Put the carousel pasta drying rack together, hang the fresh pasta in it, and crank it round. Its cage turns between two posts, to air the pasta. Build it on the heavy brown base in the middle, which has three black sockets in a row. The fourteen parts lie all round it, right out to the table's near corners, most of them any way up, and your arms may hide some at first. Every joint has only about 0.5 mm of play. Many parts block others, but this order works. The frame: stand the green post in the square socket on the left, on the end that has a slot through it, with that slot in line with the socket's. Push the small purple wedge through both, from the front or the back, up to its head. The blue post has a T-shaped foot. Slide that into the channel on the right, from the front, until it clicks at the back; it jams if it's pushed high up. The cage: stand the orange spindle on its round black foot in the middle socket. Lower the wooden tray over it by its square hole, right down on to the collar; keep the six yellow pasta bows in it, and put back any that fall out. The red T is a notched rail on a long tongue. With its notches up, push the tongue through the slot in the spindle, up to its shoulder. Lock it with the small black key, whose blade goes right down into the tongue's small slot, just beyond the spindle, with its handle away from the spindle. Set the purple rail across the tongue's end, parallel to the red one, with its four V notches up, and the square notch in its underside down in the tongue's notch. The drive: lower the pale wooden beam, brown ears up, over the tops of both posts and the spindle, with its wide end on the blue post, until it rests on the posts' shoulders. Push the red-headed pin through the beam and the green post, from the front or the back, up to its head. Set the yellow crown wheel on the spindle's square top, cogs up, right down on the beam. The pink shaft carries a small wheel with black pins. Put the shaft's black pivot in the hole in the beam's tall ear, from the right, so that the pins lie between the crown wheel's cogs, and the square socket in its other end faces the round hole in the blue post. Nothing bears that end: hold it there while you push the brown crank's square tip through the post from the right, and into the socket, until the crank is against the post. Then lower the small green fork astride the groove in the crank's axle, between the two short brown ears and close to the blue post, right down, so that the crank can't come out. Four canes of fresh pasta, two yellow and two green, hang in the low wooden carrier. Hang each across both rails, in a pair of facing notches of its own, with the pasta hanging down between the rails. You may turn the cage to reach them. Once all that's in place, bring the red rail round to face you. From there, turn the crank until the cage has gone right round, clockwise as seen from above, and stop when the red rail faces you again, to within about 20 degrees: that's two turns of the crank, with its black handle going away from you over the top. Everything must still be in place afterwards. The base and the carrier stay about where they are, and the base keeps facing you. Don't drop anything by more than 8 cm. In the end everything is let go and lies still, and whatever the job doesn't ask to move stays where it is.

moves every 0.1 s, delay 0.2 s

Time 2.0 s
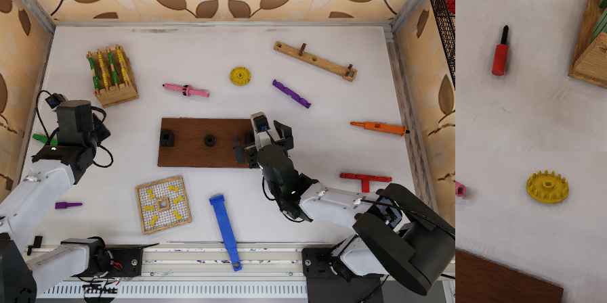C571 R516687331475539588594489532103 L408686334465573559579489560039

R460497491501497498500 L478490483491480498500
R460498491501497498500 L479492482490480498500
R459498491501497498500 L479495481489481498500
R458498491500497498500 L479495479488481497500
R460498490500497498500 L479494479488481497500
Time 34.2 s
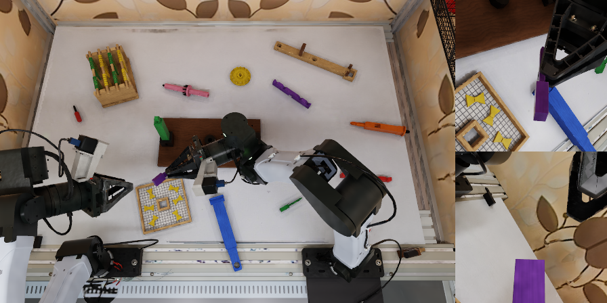C571 R466672296408506462474419552009 L449660287569564534572443460031

L502500493508506500500
L502501495506504500500
L501501498504503500500
L500502499504502500500
L500502500503501500500
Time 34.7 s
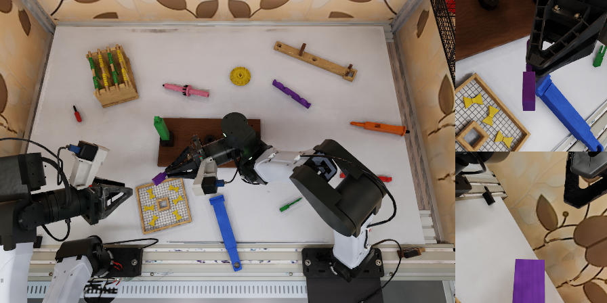C571 R466672296407506463474419552009 L449660285571562534570446453031

L500502500503501499500
hold
hold
hold
hold
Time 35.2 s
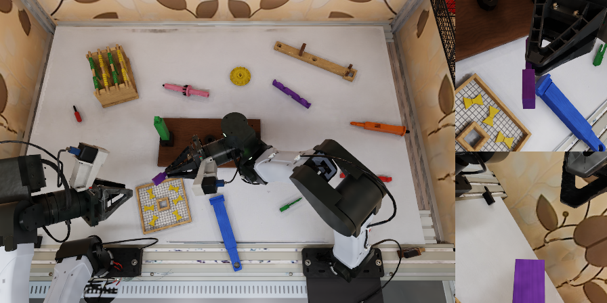C571 R466672296407506463474419552009 L449660285571561535569447452031

hold
hold
L505504507500498501500
L510508511499497501500
L516514515498496501500
L516516520498494502500
